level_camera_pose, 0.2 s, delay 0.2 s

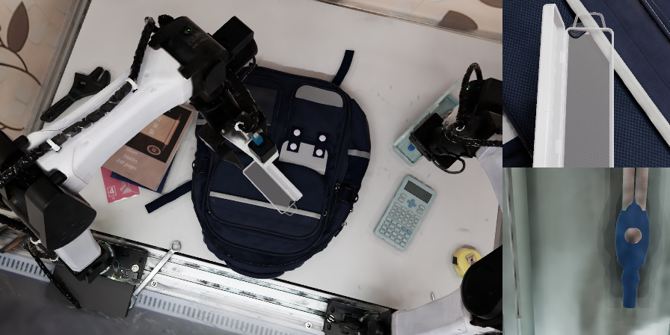R 385 719 179, 0 98 20, 69 14 -71, 11. L -2 575 125, 43 77 -47, -73 -1 -68, 54. Camera 749, 0 99 17, 100 0 0
R596680295500598520569514429011 L500644281543577453427499432054

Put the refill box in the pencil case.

R596682294500598518569513428009
